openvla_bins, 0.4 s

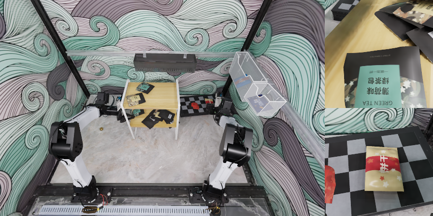R 356 -13 976, 6 -31 95, 100 6 -4, 84. L -193 26 893, 88 9 47, 29 68 -67, 80. Camera 873, 0 -65 -76

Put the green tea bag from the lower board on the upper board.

128 128 128 128 128 128 240 118 126 123 130 128 124 216
